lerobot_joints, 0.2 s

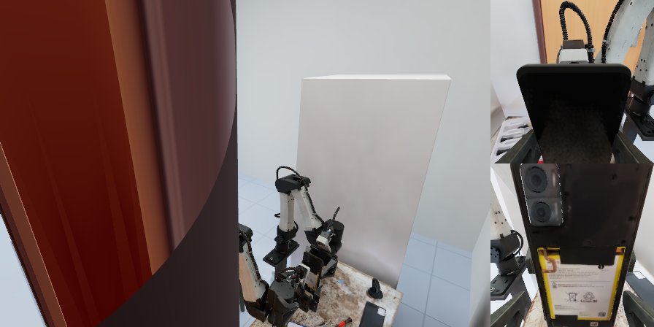R joints 13 96 25 67 -78 -1, 249 -3 179, -2 100 -1, 100 1 -5, 94. L joints -10 86 29 56 80 1, 255 15 218, 0 -100 0, -100 0 3, 71. Camera 530 -649 874, -62 70 -36, 75 66 0
{"right_j1.pos": 13.0, "right_j2.pos": 95.8, "right_j3.pos": 25.3, "right_j4.pos": 66.8, "right_j5.pos": -77.7, "right_j6.pos": -0.6, "right_grip.pos": 100, "left_j1.pos": -10.3, "left_j2.pos": 86.3, "left_j3.pos": 28.7, "left_j4.pos": 55.7, "left_j5.pos": 79.6, "left_j6.pos": 0.6, "left_grip.pos": 76}

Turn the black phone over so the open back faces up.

{"right_j1.pos": 13.6, "right_j2.pos": 95.9, "right_j3.pos": 26.0, "right_j4.pos": 68.5, "right_j5.pos": -76.6, "right_j6.pos": -0.3, "right_grip.pos": 100, "left_j1.pos": -10.3, "left_j2.pos": 86.3, "left_j3.pos": 28.7, "left_j4.pos": 55.7, "left_j5.pos": 79.6, "left_j6.pos": 0.6, "left_grip.pos": 33}
